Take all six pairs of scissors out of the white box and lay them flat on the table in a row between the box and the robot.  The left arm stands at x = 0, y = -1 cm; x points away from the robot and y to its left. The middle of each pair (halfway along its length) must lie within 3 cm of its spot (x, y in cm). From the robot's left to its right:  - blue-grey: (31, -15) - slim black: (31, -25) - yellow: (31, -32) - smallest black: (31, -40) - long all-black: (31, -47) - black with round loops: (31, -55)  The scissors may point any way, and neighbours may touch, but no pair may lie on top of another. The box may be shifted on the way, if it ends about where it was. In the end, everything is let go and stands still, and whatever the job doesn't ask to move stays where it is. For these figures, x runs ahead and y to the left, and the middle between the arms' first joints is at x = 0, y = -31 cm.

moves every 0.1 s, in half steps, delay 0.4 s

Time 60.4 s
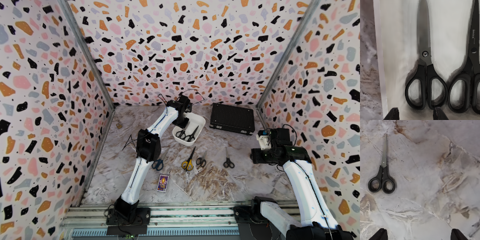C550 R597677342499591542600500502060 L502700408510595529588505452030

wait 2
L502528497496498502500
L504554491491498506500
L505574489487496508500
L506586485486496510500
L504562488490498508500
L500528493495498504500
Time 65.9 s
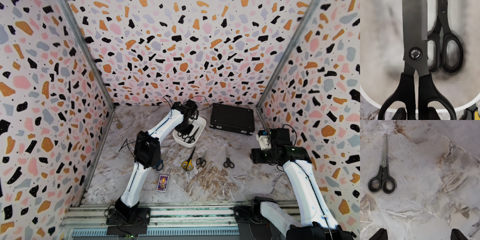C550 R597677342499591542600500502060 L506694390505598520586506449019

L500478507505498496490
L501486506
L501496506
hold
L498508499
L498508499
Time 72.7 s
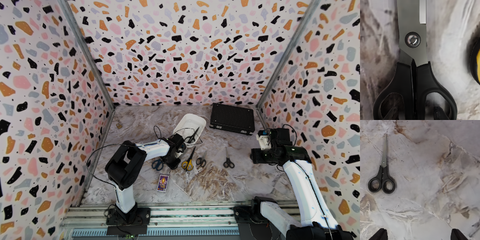C550 R597677342499591542600500502060 L489721351507599508574500433031

L565380602516488484500
L574426621513484485500
L575472626508480486500
L575498629505478486500
L581496635509478484500
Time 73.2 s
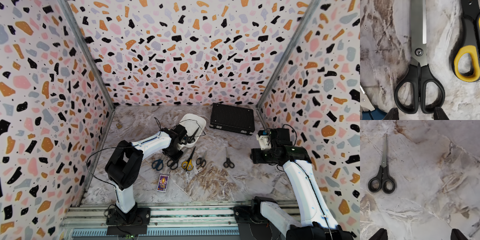C550 R597677342499591542600500502060 L494705358509599510575500434031

L578484629511480481500
L572480617513482482500
L553480588509486484500
L537484565506488487500
L518486537504490491500
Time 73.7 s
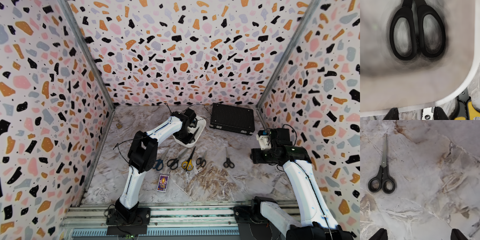C550 R597677342499591542600500502060 L509702383513598514581498442031

L509484521503494492500
L504482515505496493500
L508480520507496493500
L508482523509496491500
L512482525509496491500
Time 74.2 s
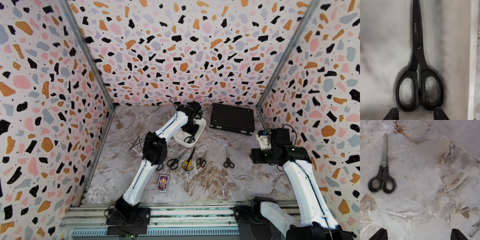C550 R597677342499591542600500502060 L517703396516597518585495447031

L511486522509498491500
L509490519507498493500
L504496508
L503498502
hold
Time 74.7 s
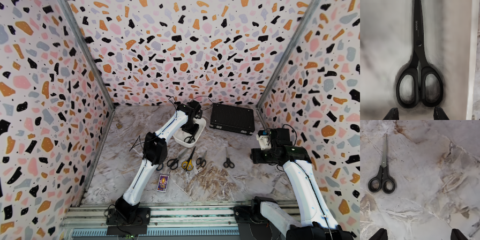C550 R597677342499591542600500502060 L517701396517597518585495448031

L501496498
L500494497
L501492498
L501492498
L500488500
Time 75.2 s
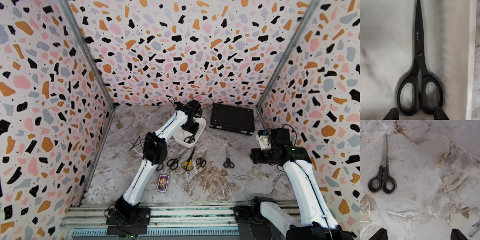C550 R597677342499591542600500502060 L518701398519596520586494449031

L500488500
L500488500
L500488500
L500490500
L500490500
L500490500
L500492500
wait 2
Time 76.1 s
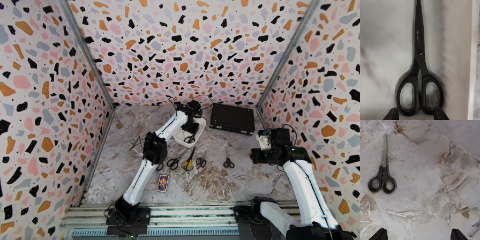C550 R597677342499591542600500502060 L518702398519596520586494449031

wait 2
L500518493498500503500
L501536488495502507500
L501556481492502511500
L503564482494502513500
L506564485494502513500
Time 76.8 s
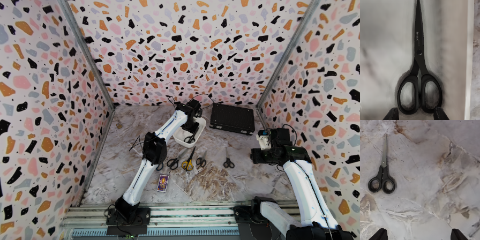C550 R597677342499591542600500502060 L518700398519596520586494449031

L506566485494502513500
L503552492496500509500
L498550496496500509500
L494548498494498508500
L496544499495498507500
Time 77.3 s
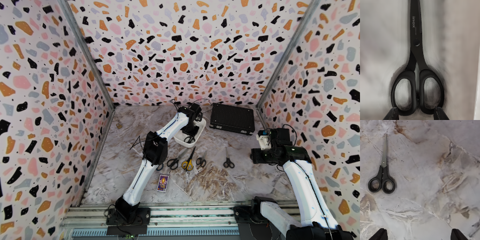C550 R597677342499591542600500502060 L518706395515597516585495448031

L497544498495500507500
L497544498495500507500
L497540498495500507500
L497534498495500507500
L497520498
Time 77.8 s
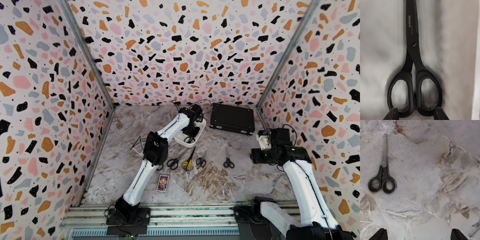C550 R597677342499591542600500502060 L519707394515598516585496448031

L500506497
L503492500
L503490500
L503490500
L502490501
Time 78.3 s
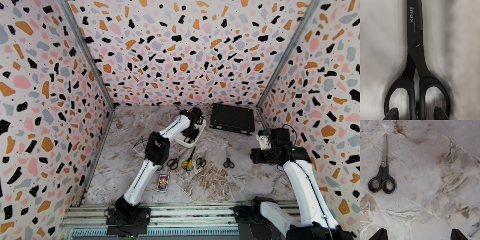C550 R597677342499591542600500502060 L518714394511598514585497448031

L500490503
L500494503
L500496500
hold
hold
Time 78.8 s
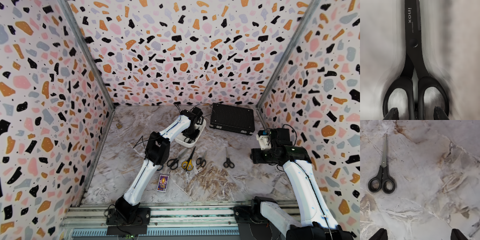C550 R597677342499591542600500502060 L518713394511598514585498448031

hold
L495514497497500500500
L493528493495498504500
L491538491494498505500
L493544493494500505500
L496538495495500504500
L496534495495500504500
L495530497
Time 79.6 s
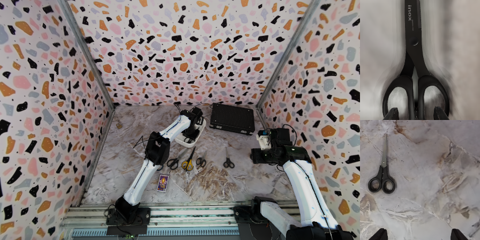C550 R597677342499591542600500502060 L518714394511599513585498448031

L495528497
L497526498
L497526498
L498522496
L497514498
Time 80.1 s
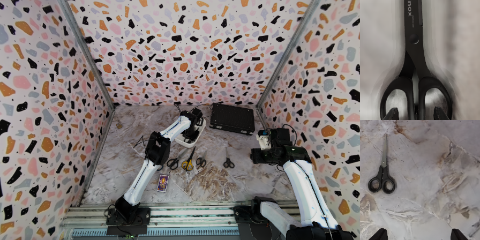C550 R597677342499591542600500502060 L518716393510599512586498448031

hold
hold
L502496501
L500496500
L500496500
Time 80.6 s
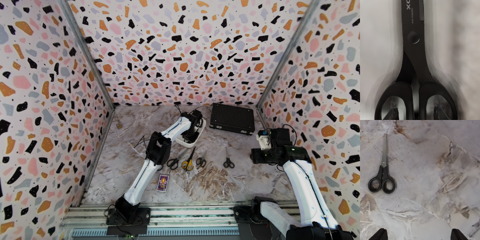C550 R597677342499591542600500502060 L517719393509599510586498448031

hold
hold
L500496500
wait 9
L500496500500500500469
L500496500500500500469
L500496500500500500482
L502496501501500498482
L502496501501500498482
L501476508505500496490
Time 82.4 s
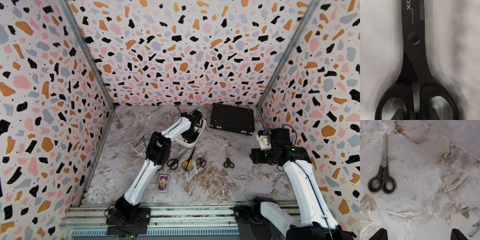C550 R597677342499591542600500502060 L517720393509599510586498448019

L500456514507500493490
L498418520514500490490
L499378526520500485490
L496340527525500481490
L497320525528498481490
L507346505524496483490
L519384484516494487490
L513436478506494495490
L512472484502494497490
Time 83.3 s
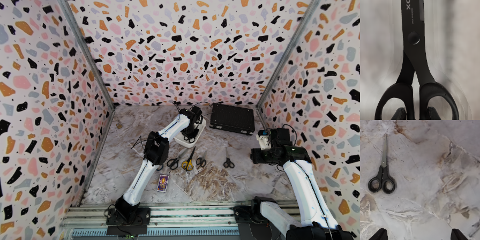C550 R597677342499591542600500502060 L517708394512598516586498449019

L507484493
L503484502504496498490
L500484503
L499484504
L501484506
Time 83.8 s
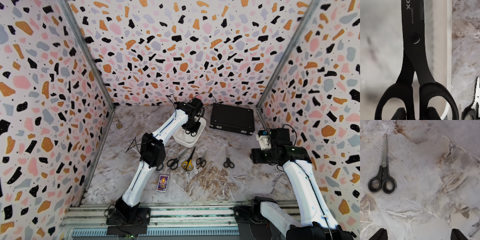C550 R597677342499591542600500502060 L519692393517596523586497450019

L502484504
L502484504
L502484504
L502486504
L503488502
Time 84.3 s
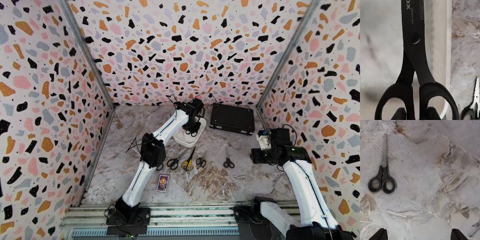C550 R597677342499591542600500502060 L519692392516596524587497451019

L503492502
L503496502
hold
hold
L500506500
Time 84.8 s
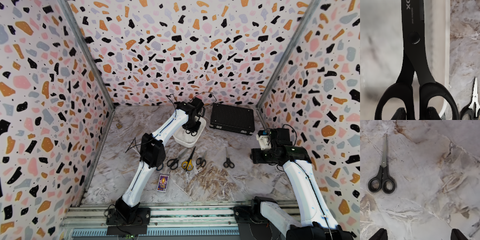C550 R597677342499591542600500502060 L519690393517595525587497451019

L500506500
L500506500
L500504500
L500506500
L500506500
L500504500
L500504500
L500504500
L515506479496496499490
L532508459494492498490
L556510424490482498490
L578508393488478496490
L593498375489470495490
L597496370487464494490
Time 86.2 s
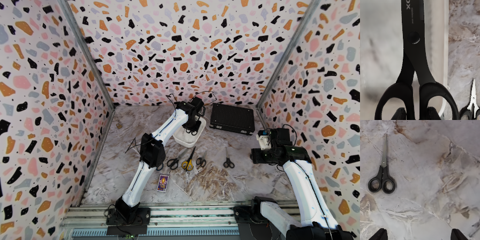C550 R597677342499591542600500502060 L520689393518595525588496452019

L593498372487460494490
L585502372485456497490
L570536390483458503490
L557582408481460513490
L519642445477468525490
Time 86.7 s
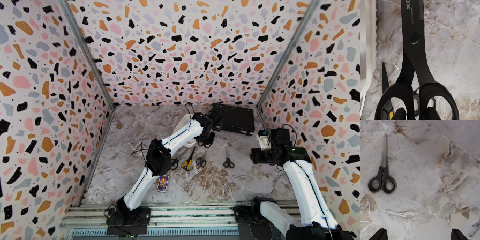C550 R597677342499591542600500502060 L538692370517596520592492462019

L492670477479476534490
L474648499484484530490
L479616505491490520490
L482592505494494515490
L484584506496494512490
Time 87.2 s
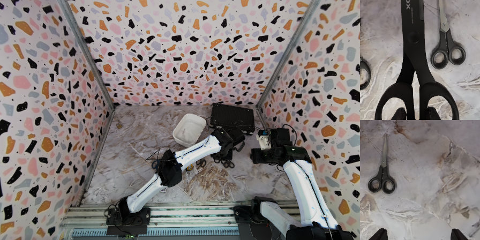C550 R597677342499591542600500502060 L555698349515598515597488478019

L487568505498496510490
L483558503498496510490
L483544503498498510490
L482540502496498512490
L480536501496498512490
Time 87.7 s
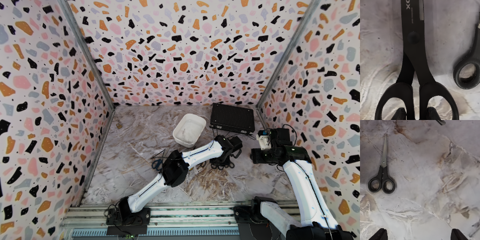C550 R597677342499591542600500502060 L554713349508599512598494483019

L480536501496498512490
L482532502496498509490
L484524501497498508490
L488512499497498505490
L492506497
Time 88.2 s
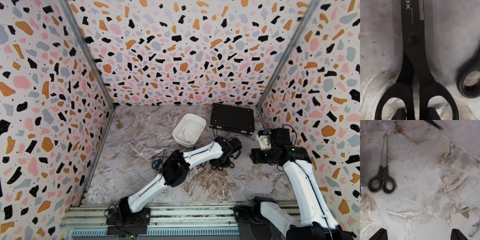C550 R597677342499591542600500502060 L555716349507599512599495484019

L493504495
L496502495
L496502495
hold
hold
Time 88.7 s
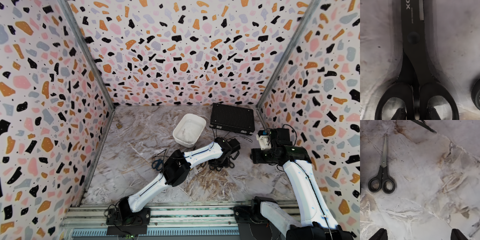C550 R597677342499591542600500502060 L553719350504599511599497485019

hold
hold
L501498498500500500514
L501498498500500500513
L501498498500500500511
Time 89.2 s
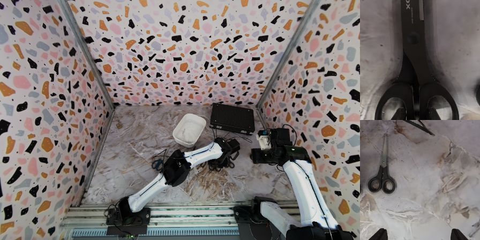C550 R597677342499591542600500502060 L552720349503599510599498485019

hold
hold
hold
L503472500502502497500
L503446500505502493500
L494398498508500489500
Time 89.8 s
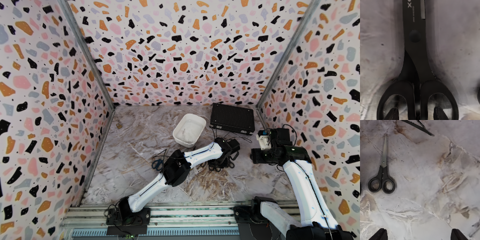C550 R597677342499591542600500502060 L552720349503599510599499485031

L487350498514500483500
L451320493523494485510
L419318487531488487510
L383350481537484497514
L373380486542480500510
L378408492542480503512
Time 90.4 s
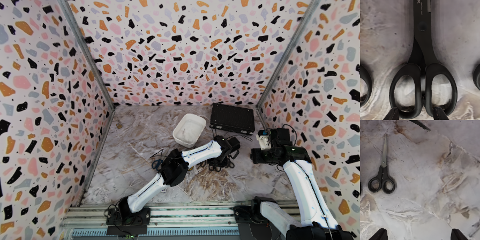C550 R597677342499591542600500502060 L550710348504599512599497485033

L390420493540480502508
L418432501534484500507
L438442505531486497500
L467460509522490496500
L484476508516494499500
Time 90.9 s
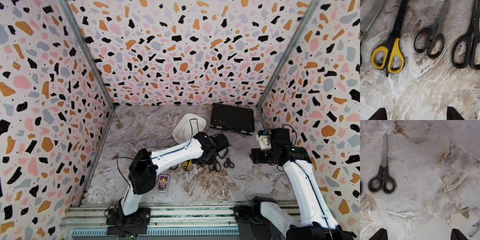C550 R597677342499591542600500502060 L524686342500596529600502495055

L497482508511498498500
L500484507510500497500
L501484506508500496500
L501484506508500496500
L502484504508500496500
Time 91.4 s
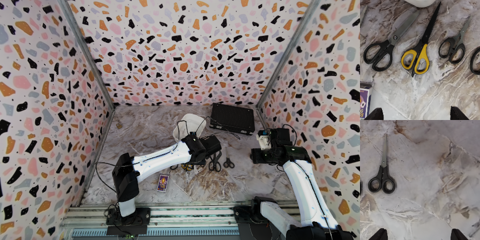C550 R597677342499591542600500502060 L514679341497592540600503502059

L500486503505500496500
L500490503
L500496503
hold
hold
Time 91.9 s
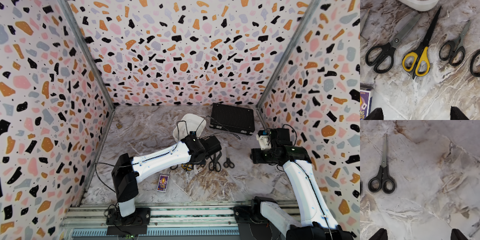C550 R597677342499591542600500502060 L514678341497591542600503502059

hold
hold
hold
hold
hold
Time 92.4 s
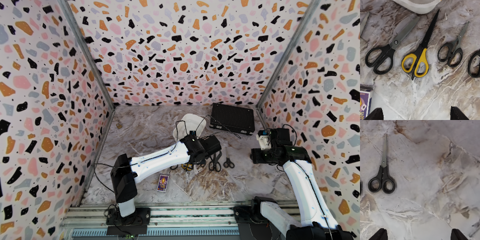C550 R597677342499591542600500502060 L514677342498590543600502502059

hold
hold
hold
hold
hold
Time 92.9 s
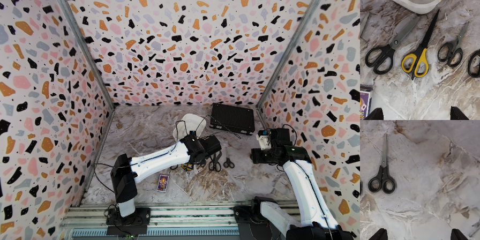C550 R597677342499591542600500502060 L514677342498590543600502502059

hold
hold
hold
hold
hold
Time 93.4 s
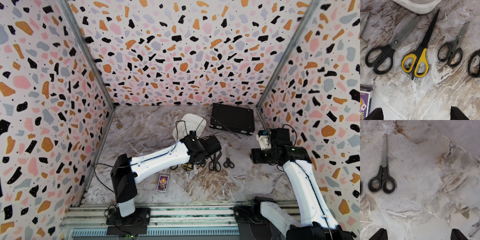C550 R597677342499591542600500502060 L514677342498590543600502502059

done
